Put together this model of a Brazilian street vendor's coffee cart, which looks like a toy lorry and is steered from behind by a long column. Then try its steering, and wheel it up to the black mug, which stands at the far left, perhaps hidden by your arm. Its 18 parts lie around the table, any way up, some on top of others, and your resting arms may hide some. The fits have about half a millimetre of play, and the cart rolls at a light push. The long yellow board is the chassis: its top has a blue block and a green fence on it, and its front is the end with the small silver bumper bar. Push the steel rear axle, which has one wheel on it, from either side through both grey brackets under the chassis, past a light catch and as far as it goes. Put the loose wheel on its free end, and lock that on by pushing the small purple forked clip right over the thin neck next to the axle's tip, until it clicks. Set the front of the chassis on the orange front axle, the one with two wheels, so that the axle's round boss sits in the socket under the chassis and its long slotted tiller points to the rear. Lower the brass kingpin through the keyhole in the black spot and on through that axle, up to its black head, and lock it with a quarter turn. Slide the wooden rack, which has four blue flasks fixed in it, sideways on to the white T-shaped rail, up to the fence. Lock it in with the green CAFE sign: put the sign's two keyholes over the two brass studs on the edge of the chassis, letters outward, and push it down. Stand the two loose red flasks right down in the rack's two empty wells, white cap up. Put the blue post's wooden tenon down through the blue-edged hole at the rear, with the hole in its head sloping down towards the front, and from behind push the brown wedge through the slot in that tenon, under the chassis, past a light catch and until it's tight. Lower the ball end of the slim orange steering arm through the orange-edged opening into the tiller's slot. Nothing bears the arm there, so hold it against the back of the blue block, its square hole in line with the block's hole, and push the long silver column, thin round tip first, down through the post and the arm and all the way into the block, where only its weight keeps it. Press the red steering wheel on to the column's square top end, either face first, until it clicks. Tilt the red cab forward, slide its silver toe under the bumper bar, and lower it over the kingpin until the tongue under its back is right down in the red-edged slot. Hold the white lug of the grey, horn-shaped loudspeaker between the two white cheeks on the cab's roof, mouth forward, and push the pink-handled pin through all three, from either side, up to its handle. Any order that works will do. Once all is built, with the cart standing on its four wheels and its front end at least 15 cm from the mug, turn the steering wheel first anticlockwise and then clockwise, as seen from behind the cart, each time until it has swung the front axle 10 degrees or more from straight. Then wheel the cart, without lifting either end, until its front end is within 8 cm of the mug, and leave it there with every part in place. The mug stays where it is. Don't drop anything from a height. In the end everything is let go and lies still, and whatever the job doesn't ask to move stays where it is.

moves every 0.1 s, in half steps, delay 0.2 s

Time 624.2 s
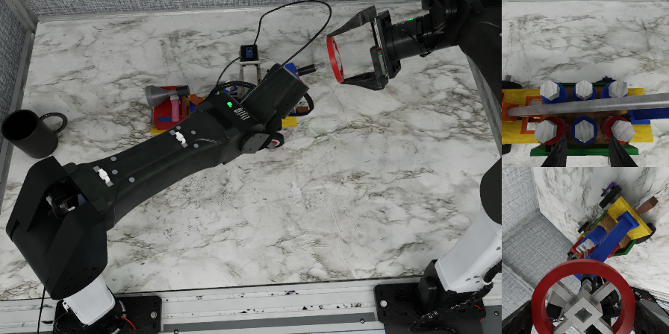C568 R534641359419557515533564431083 L495659351497570571600499506037

L496522513
L496516507
L497512505
L496512504
L496512504
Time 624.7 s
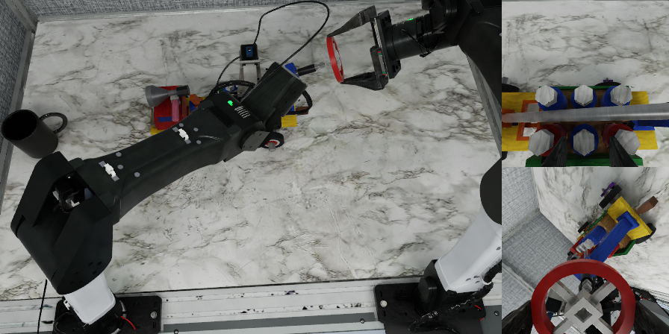C568 R534641359419557515533564431083 L495661352496571571600499506037

L496512504
L496510504
L496508503
L499504502
hold
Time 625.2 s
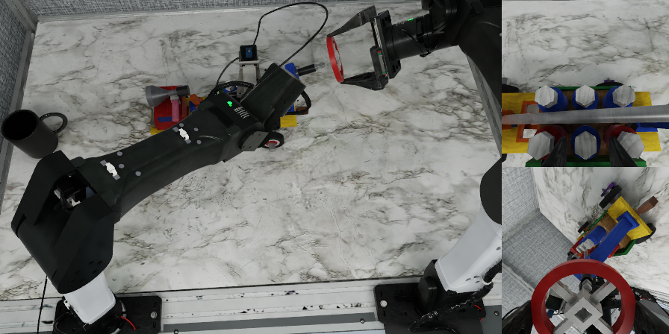C568 R534641359419557515533564431083 L495662353496570571600500506037

hold
hold
L500500500500500500464
L500500500500500500464
L500500500500500500482
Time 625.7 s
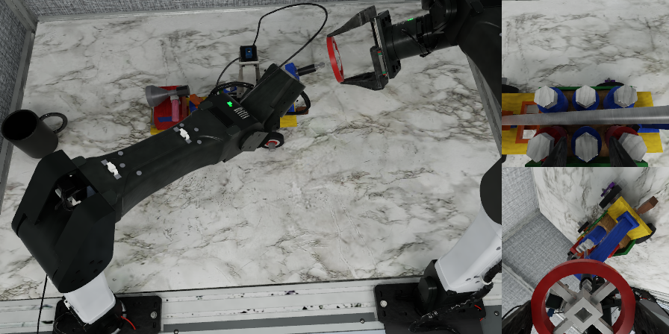C568 R534641359419557515533564431083 L494663353496570571600500506019

L501500498500500500482
L501500498500500500482
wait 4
R496504500
R491508500
R488510501
R484508501
R486502502
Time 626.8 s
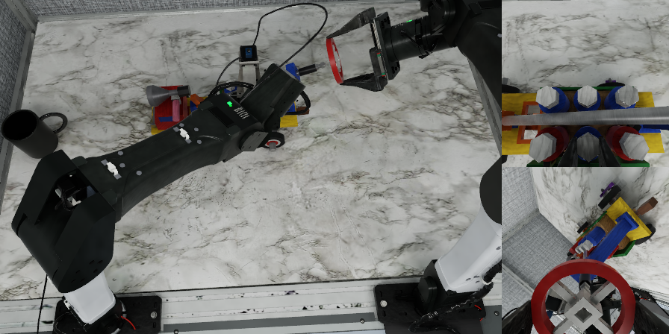C568 R533642359419557514533564431083 L495663353496570571600500505019

R490498502
R495496502
R497496501
R498496499
R498496499
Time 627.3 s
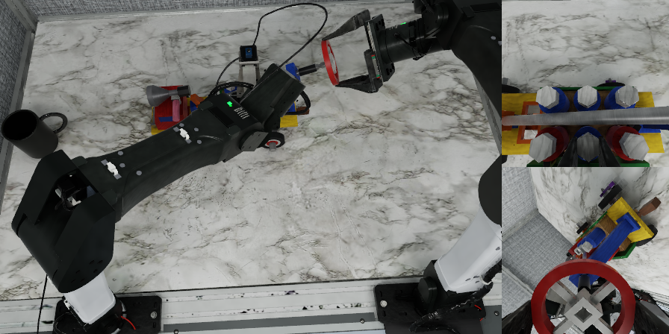C568 R532643360419557514533564431083 L495663353496570571600500505019

R496496498
R496496498
R498496499
R501494498
R501494498
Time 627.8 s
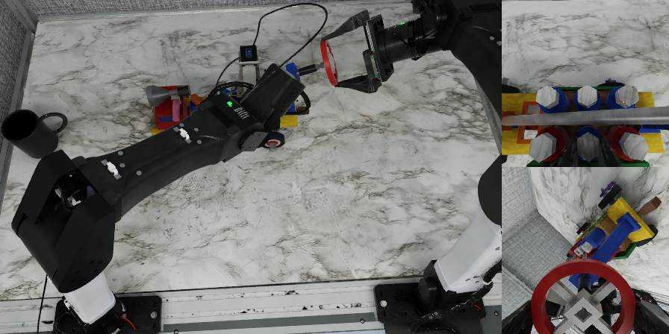C568 R531643360419557514533564430083 L495663353496570571600500505019

R501494498
R501494498
R501494498
R501496498
R501494498
R501494498
R501494498
R501496498
R500496500
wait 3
R498500499
R496502500
R494502499
R491502500
R491504500
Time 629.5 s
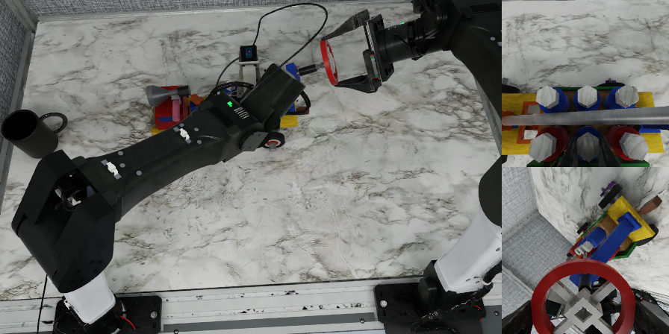C568 R531643360419557515533564431083 L495663353496570571600500505018

R491504500499498502490
R491504500
R491504500
R491504500
R491504500
R494504499
R494504499
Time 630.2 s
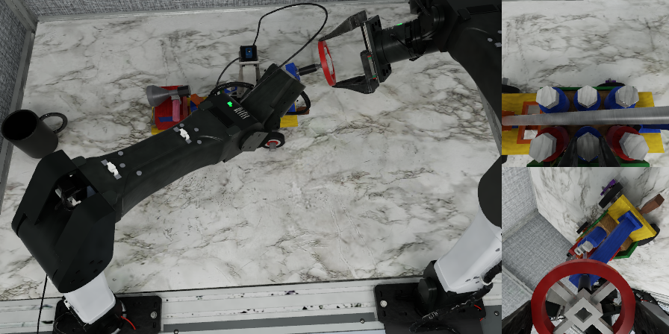C568 R530643359419557514533564431083 L495663353496570571600500505018

R494504499
R496502500
hold
hold
hold
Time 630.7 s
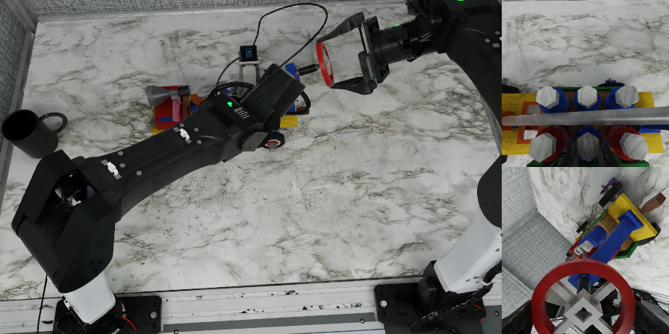C568 R530644359419557514533564431083 L495663353496570571600500506018

R493502501
R487506498
R483508498
R479510498498500499490
R477508497
R479510498
R481510502498502499490
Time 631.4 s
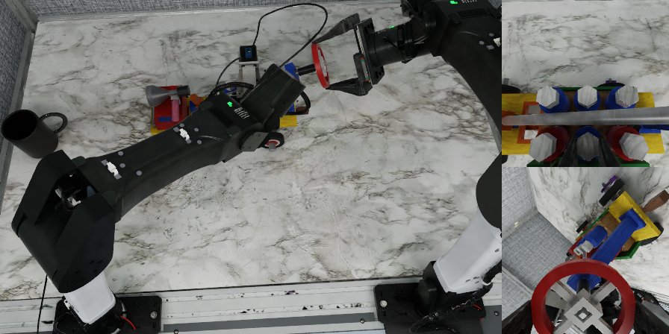C568 R527645359419557513533564430083 L494663353495570571600501506018

R479510498 L504500500
R475514496 L506500501
R473516496496500498490 L509500500
R471520495 L513500500498504495490
R470522494496500496490 L514500503499504493490
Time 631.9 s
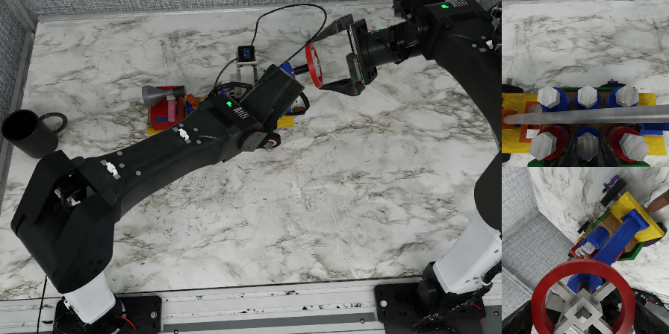C568 R524645360418556514531564430083 L492662353492570571600503508018

R468524493496500496490 L519500503499504493490
R466528492494500495490 L522502504500504491490
R464530491494498495490 L525502504500506491490
R462532490494498495490 L530502504500508491490
R459536488493498496490 L531502504500508491490
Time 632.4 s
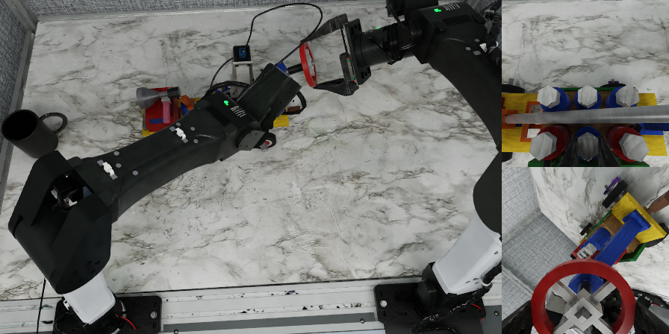C568 R522645360419556516530564429083 L490662353490570571599505510018

R457538488493496496490 L534502504501510489490
R455540487491496496490 L538502505501512489490
R453542486491496496490 L542502505501512489490
R455544487491496496490 L546502507501514489490
R455546487491494496490 L548502506501514489490
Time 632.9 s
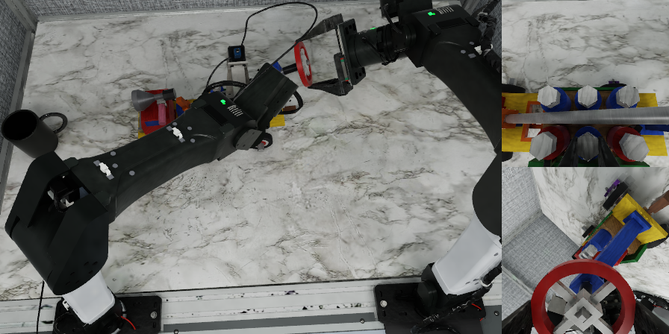C568 R520645360419556517529564429083 L488662352487570570599505512018

R453548486491494496490 L552502508502516487490
R453548486492494494490 L554502509504516488490
R455548487492494494490 L556502508504516488490
R458548486490494493490 L558502509504518488490
R461548485490494493490 L560502510504518488490
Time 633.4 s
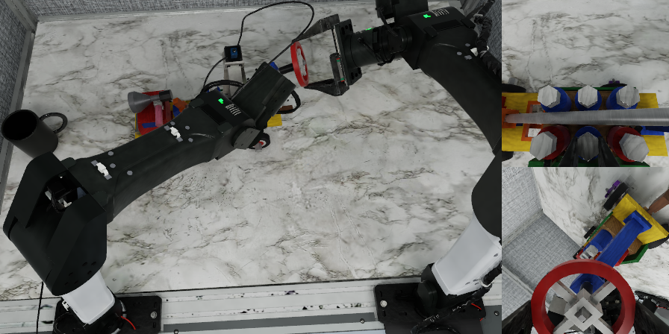C568 R518645360419555518528564429083 L486662352486571569599506514018

R461548485492494494490 L560502510504518488490
R461548485491494496490 L560502510504518488490
R462548486491494496490 L562502511504520488490
R462548486489494495490 L562500511504520488490
R463548484490492493490 L562500511504520488490
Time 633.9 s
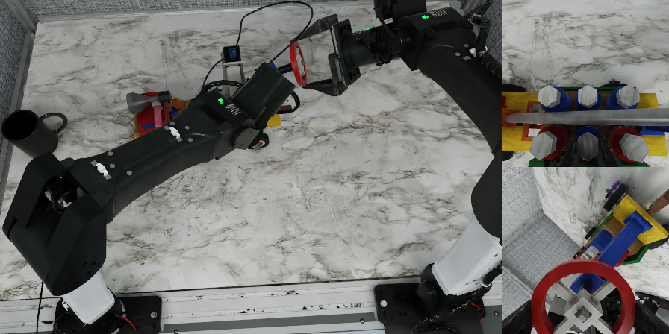C568 R518645361419555518528564429083 L486662352485571569599506515018

R467544486492494494490 L562502511504520488490
R470540488492494494490 L562502511504520488490
R474534489493494496490 L562502511504520488490
R476530490493494496490 L562500511504520488490
R479526492493496496490 L562500511504520488490
R483522494495496497490 L562502511504520488490
R487516496495496497490 L562500511504520488490
R490512497 L562502511504520488490
R492508498496498498490 L562502511504520488490
R496504500 L562502511504520488490
R498500504500498500490 L560500510504518488490
R500500500500500500490 L560502510504518488490
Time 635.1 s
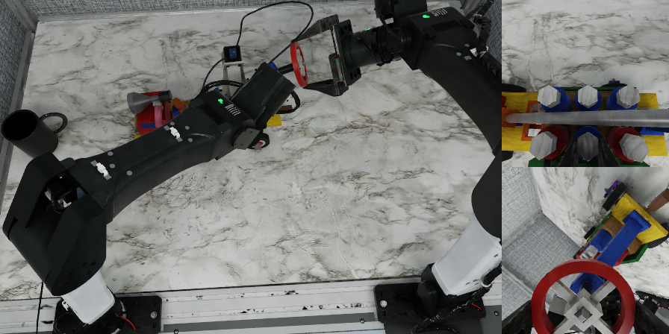C568 R518645360419556518528564428083 L486662352486571569599505515018

R500500500 L558502509504518488490
L556500508503518490490
L555500510503516490490
R496500500 L554502509503516490490
R496500500 L554502509503516490490
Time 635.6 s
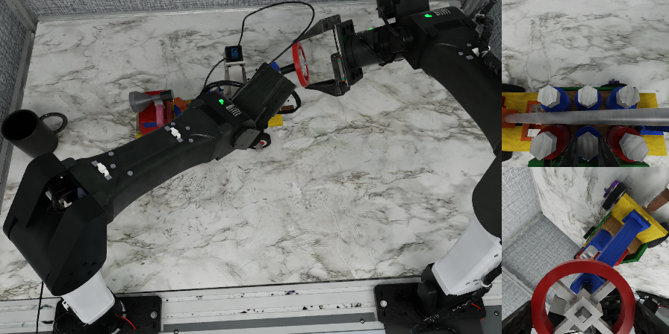C568 R519645360419556518527563427083 L487662352487570570599505514018

R496500500 L554502509503516490490
R496502500500498500490 L554502509503516490490
R496502500499496497490 L554502509503516490490
R494502499 L554502509503516490490
R494502499 L554500509503516490490
R493502501 L552502508503516490490
R492502503499494497490 L552500508503516490490
R490504502499494497490 L552502508503516490490
R491504500499494497490 L550502507503516490490
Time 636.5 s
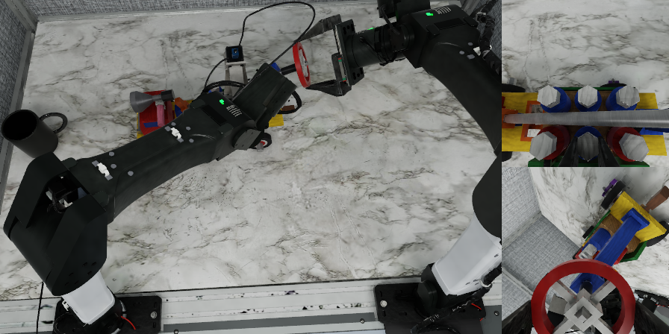C568 R519645360420557517529562427083 L487662352487570570599504513018

R491504496498494499490 L549502509503516490490
R489504495498494499490 L549502509503516490490
R489504495498494499490 L550502507502516492490
R489504495498494499490 L549502509502516492490
R489504495498494499490 L549502509502516492490
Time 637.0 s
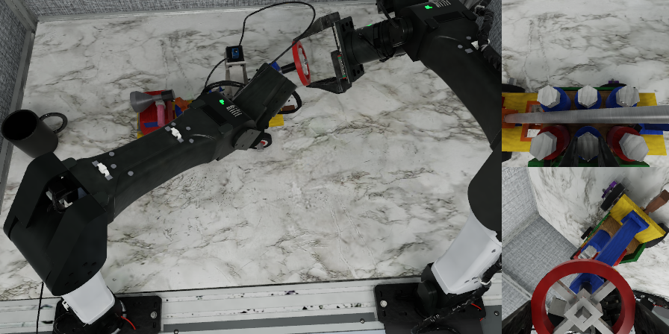C568 R519645361420558516531562428083 L487662352487570570599504513017

R487504494496494498490 L549502509503516490490
R488504492496494498490 L549500509503516490490
R488506492496494498490 L550502507503516490490
R488506492498494499490 L549500509503516490490
R486506493497494501490 L549502509502516492490
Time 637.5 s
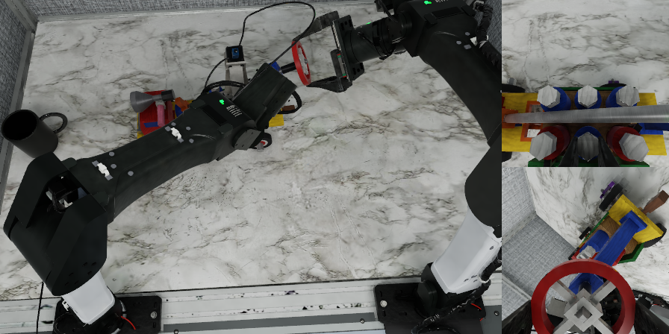C568 R519645361421560514533561428083 L487662352487570570599504513017

R486504493497494501490 L550502507502516492490
R486506493496494500490 L549502509503516490490
R486506493496492498490 L549502509503516490490
R484506492496492498490 L550502507502516492490
R485506490498492499490 L550502507502516492490
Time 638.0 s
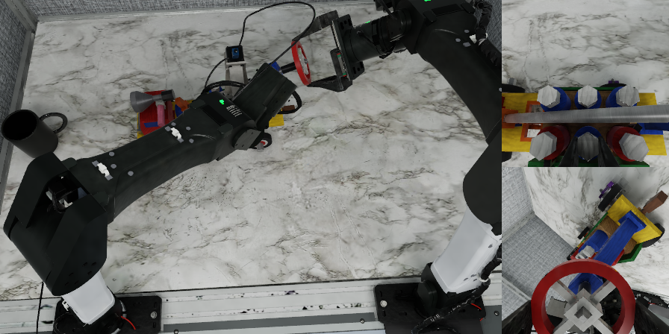C568 R519645361421560513534560428083 L488662352487570570599504513017

R482506491498492499490 L549502509502516492490
R480506490498492499490 L549502509502516492490
R476510490497494501490 L549502509503516490490
R471512490497494501490 L549502509502516492490
R467514490497492501490 L550502507502516492490
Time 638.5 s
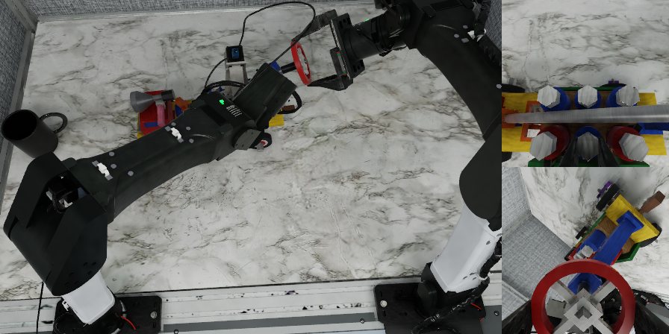C568 R519645361422562511536559428083 L488662352487570570599504513017

R465516489497492501490 L550502507502516492490
R461516489497492501490 L550502507503516490490
R460518487496492500490 L552502508503516490490
R455520487496492500490 L554502509503518490490
R452524485496492500490 L555502507503518490490
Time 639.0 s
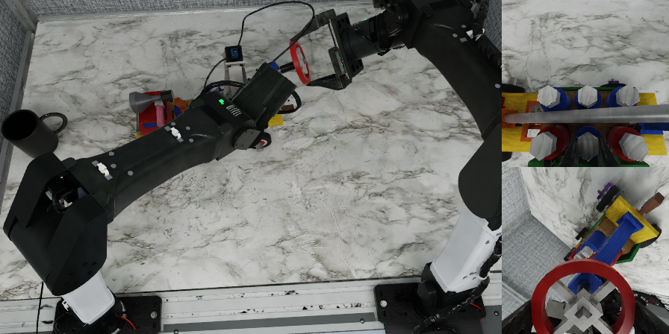C568 R518645361423562512537559428083 L487662352487570570599505514017

R451524482493490501490 L557502506501518489490
R449526481493490501490 L559500507501520489490
R452526480490490502490 L562500506501520489490
R455526478490490502490 L564502507501522489490
R457526479490490502490 L566502506503522490490
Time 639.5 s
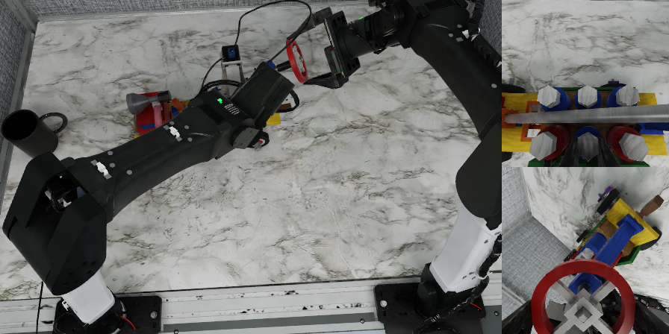C568 R517645362423563513538560429083 L485662352485570570599505516017

R458528477490490502490 L566502506503522490490
R458526477490490502490 L566500506503522490490
R458526477490490502490 L566500506501522489490
R458526477490490502490 L566502506501522489490
R458526477490490502490 L566502506503522490490
R481516484495496502490 L566500506503522490490
R500510491497500501490 L566502506501522489490
R512504495499502502490 L566500506501522489490
R518502495 L566500506503522490490
R524502492499504502490 L566502506503522490490
R530502488496506503490 L562502506502522492490
R532502485496506503490 L558502504501522494490
R531500487496506503490 L554502504501520494490
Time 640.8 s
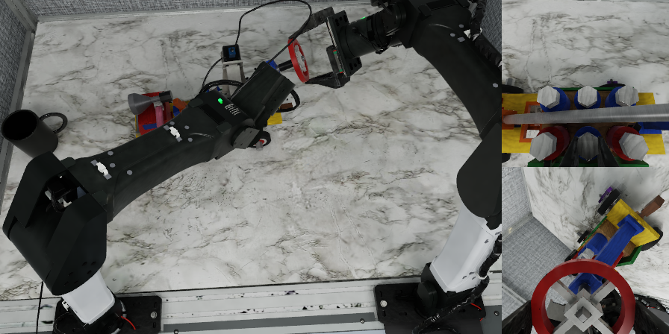C568 R519645362423562513536560429083 L487662353487570570599503515017

R529500486496504503490 L546502503498516495490
R526500484 L538502501498514495490
R525500481496504503490 L530502499498512495490
R525500481496504503490 L525502499498510495490
R524498483496504503490 L525502499498510495490
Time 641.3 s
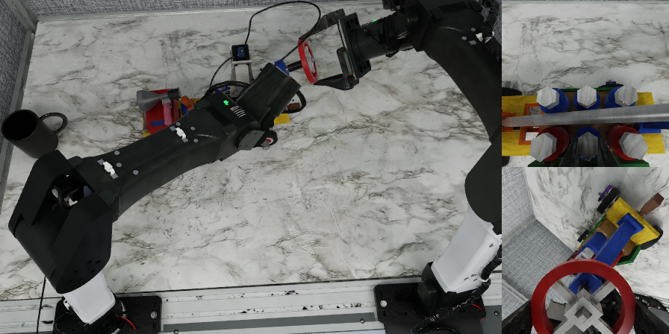C568 R522645362422561515534560428083 L491662353491569572599503511017

R521500486 L521502499498506495490
R514500485 L515502496496506496490
R512500484 L513502497496504496490
R510498485 L511502496497504496490
R510498485 L511502496497502496490
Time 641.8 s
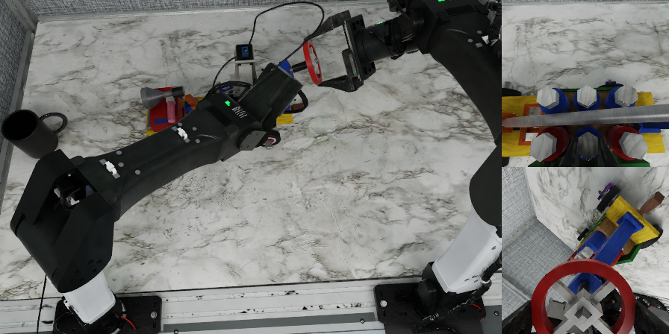C568 R524645361422561516533561427083 L492662354493569572600502508017

R507500486 L509502496
R507500490 L509502496
R504500493 L504502496
R501500494
R498500495
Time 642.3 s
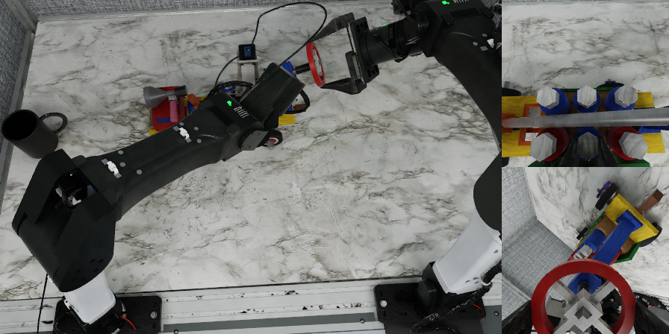C568 R526645360422561516532560427083 L494662354494569572600502507017

R498500495
R498500495
R498500495
R497500496
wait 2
R498500499500500500509 L497500501500500500509
R497500501 L496498503
L496498503
L496498503
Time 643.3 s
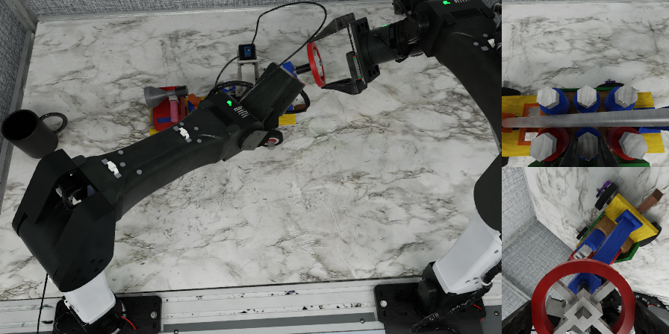C568 R526645360422561516532560427083 L494662354494569572600501507017

L496498503
L496498503
L496498503
L496498503
L496498503
L496498503
L496498503502498501517
L496498503502498501517
L491498504501496503510
L482498505504494506500
L482498505504494506500
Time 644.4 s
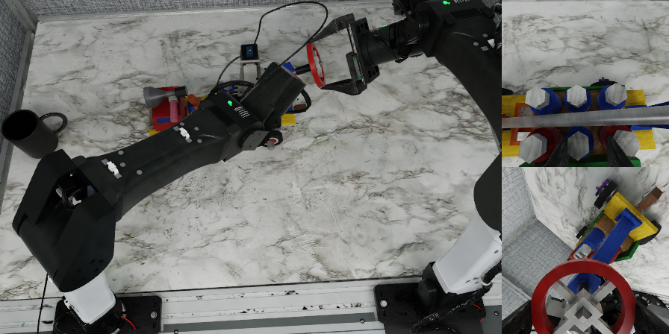C568 R526645360422560515532560427084 L495662353498570571600499505033

L484498505504494506500
L484482488502494505500
L487466469502494505500
R503502504 L486448453502496505500
R504502504 L487430440
R504502504 L457420456500500500500
R506502505 L419418482499498502500
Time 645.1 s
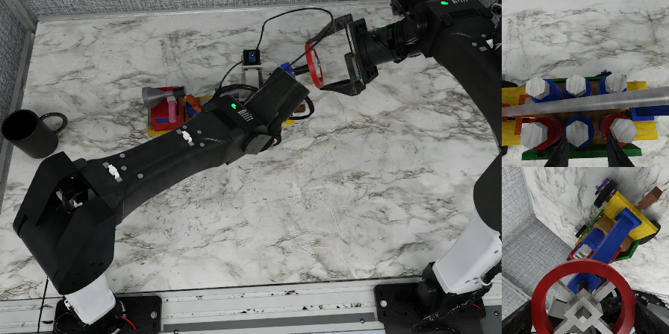C568 R525645359422560515532560427084 L497662347496573568600503502033

R508502506 L394428506499494506500
R508502506 L378448511496496512500
R508502506 L377468504493502514500
R508502506 L375476500490506515500
R506502505 L374474498491508513500
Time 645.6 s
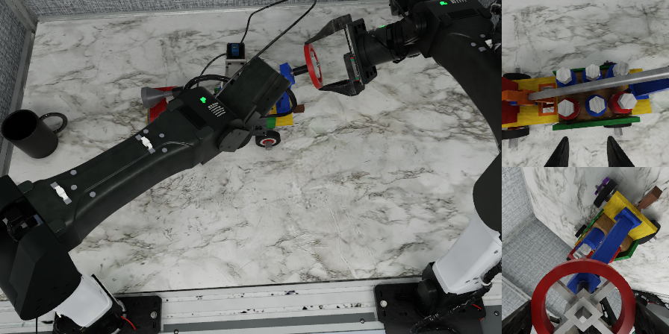C568 R524645359422560515533560427084 L486654344500578563600502498033

R504502504 L378470493492510512500
R503502504 L383474489492512512500
R503502504 L384476482493514510500
L385480476492516507500
L387482471492516507500
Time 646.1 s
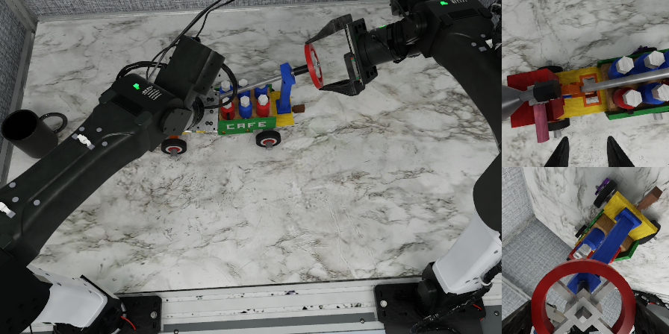C568 R525645359422560515532560427084 L467653343502584554600503491033

L393480464496518504500
L397482460498520504500
L398482454499520502500
L405480448504522502500
L410482442506524501500
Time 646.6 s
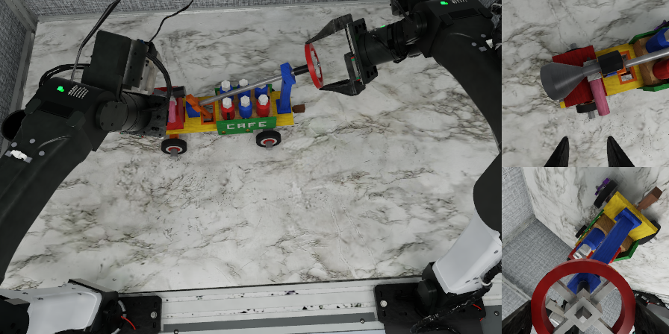C568 R525645359422560515532560427084 L448652337510588547598500481033

L415484438507526499500
L423482435513526497500
L435482434517526497500
L449484437519526498500
L461484445518524500500
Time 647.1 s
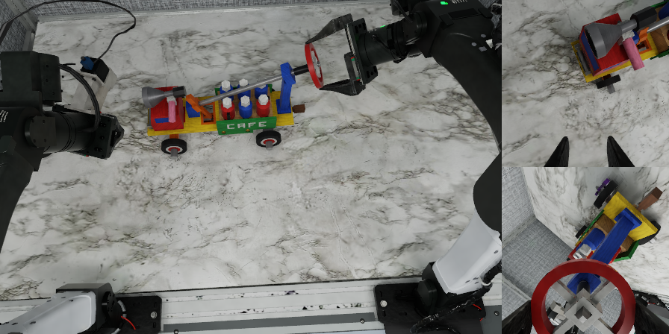C568 R525645359422561515532560427084 L432650327521586547595494469033

L471486454519520503500
L478490460518516504500
L482490464518512504500
L481490471517508506500
L481492475515506505500
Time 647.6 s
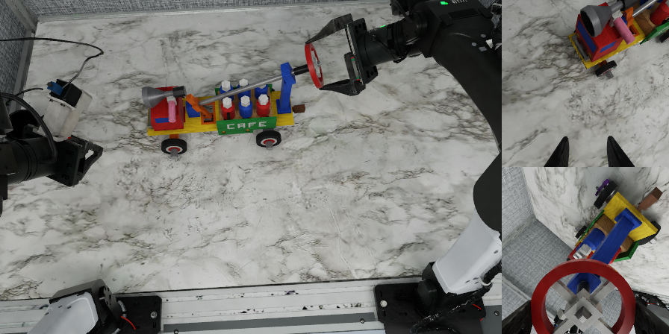C568 R525645359422561515532560427084 L427648319530580553590494458033

L481492475513504504500
L481492475513504506500
L482494473513504506500
L487496478510502507500
L488498483506500505500
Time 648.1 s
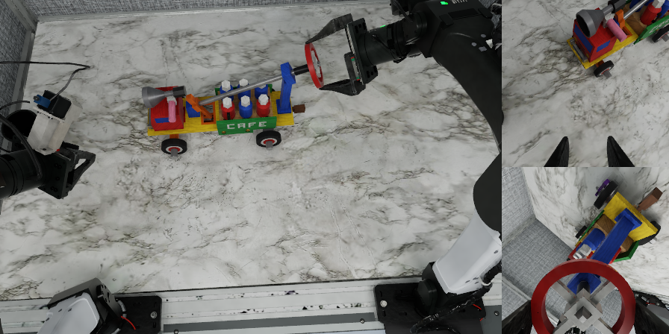C568 R525645359422561515532560427084 L425646317533575557588496453033

L490498488504498506500
L487500489504496506500
L486500488502494505500
L486500488502494505500
L488500492502494505500
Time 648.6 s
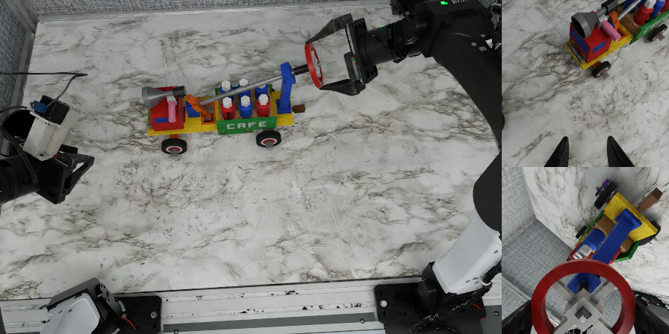C568 R525645359422561515532560427084 L425646315535574558587497451033

L494502495500496504500
L495504497
L494504499
L494504499
L496502500
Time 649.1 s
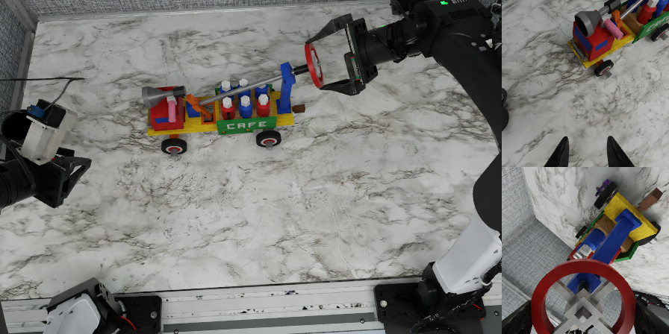C568 R525645359422561515532560427084 L425645314533573559588499452033

hold
hold
hold
hold
L518494518495494506495
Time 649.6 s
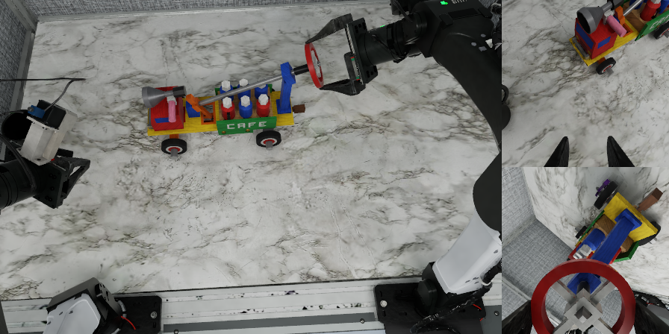C568 R525645359422561515532560427084 L424646314531574559588500453033

L535486538487490513495
L551484559490484515495
L541480574496474516495
L533484581501464516495
L515482568505466512495
L523480570512468508495
